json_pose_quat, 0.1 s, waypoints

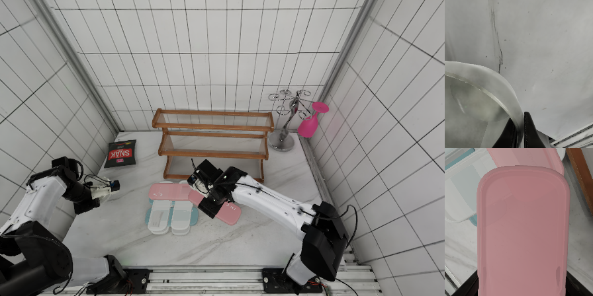R 232 -20 132, 17 25 -95, 85 -53 1, 72. L 238 434 109, 12 7 -99, -86 -49 -14, 9. Camera -56 -59 791, 65 0 -76, -1 -100 0
{"right": {"position": [0.232, -0.020, 0.132], "rotation": [0.068, -0.863, -0.481, -0.137], "gripper": 0.072}, "left": {"position": [0.238, 0.434, 0.109], "rotation": [0.062, -0.862, 0.501, -0.033], "gripper": 0.009}}

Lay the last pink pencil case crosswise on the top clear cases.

{"right": {"position": [0.224, 0.058, 0.140], "rotation": [0.098, -0.794, -0.585, -0.132], "gripper": 0.031}, "left": {"position": [0.238, 0.434, 0.108], "rotation": [0.067, -0.862, 0.501, -0.036], "gripper": 0.000}}
